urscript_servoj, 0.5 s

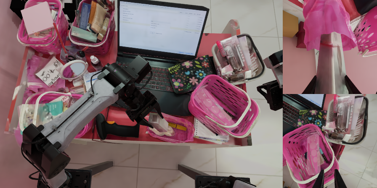R joints -19 87 94 -76 -20 -39, 327 -362 269, 44 21 -87, 41 -91 -1, 19. L joints -39 116 104 -77 50 -81, 225 -37 195, -46 -61 -65, 70 -70 15, 44. Camera 125 -13 860, 28 4 -96, 4 -100 -3
servoj([-0.3292, 1.5128, 1.6389, -1.3221, -0.3428, -0.6879]) # right
rq_move(204) # right
servoj([-0.6752, 2.0192, 1.8194, -1.3386, 0.8725, -1.4151]) # left
rq_move(136) # left

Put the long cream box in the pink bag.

rq_move(203) # right
servoj([-0.6802, 1.9968, 1.7862, -1.3053, 0.8526, -1.4354]) # left
rq_move(152) # left
